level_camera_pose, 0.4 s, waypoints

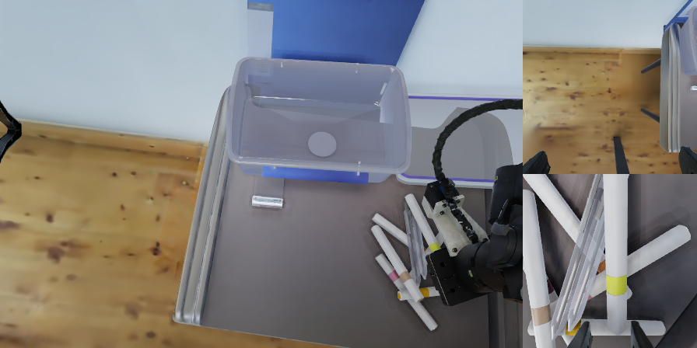R 255 657 107, -3 99 11, 95 -1 30, 31. L -274 388 195, 6 89 46, 100 -2 -9, 93. Camera 704, 0 93 36, 100 0 0
R564664277497599511595499530031 L432597299506589546600498491093

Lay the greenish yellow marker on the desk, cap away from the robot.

R564666280497600508596501529016
